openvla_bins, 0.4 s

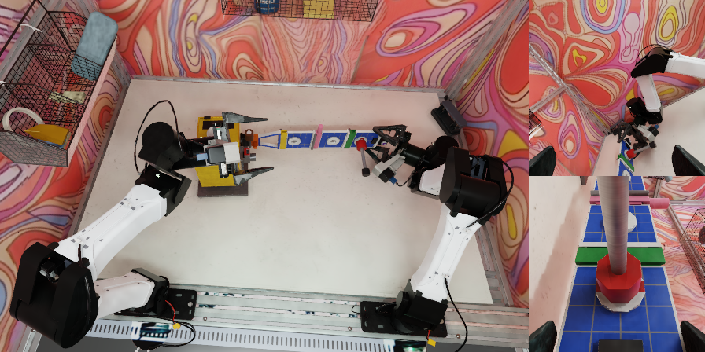R 313 -107 922, -88 -42 22, 0 -48 -88, 91. L 1 -60 607, 99 -11 -10, 12 98 15, 91. Camera 853, 0 -48 -88

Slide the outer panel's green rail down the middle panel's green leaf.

134 130 126 128 128 128 255 128 128 128 128 128 128 255
